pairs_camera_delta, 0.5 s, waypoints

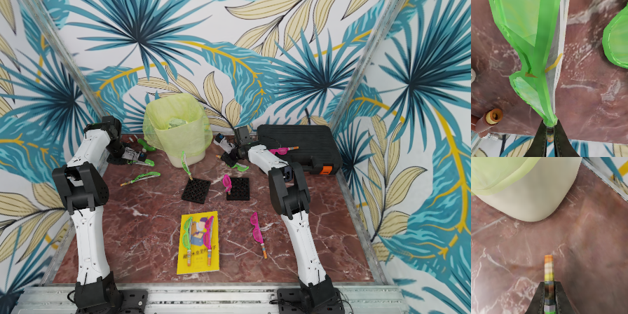R -58 4 953, -61 16 77, 53 -65 55, 11. L -505 21 926, -13 48 87, -11 86 -49, 10. Camera 793, 1 -62 -79

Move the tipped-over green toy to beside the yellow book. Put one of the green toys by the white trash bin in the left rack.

R: position x=+7 y=-50 z=-67 rotation rx=+6.2 ry=-0.9 rz=+3.9 grip=-11 | L: position x=+10 y=-20 z=-38 rotation rx=+3.7 ry=+4.6 rz=-5.3 grip=-10
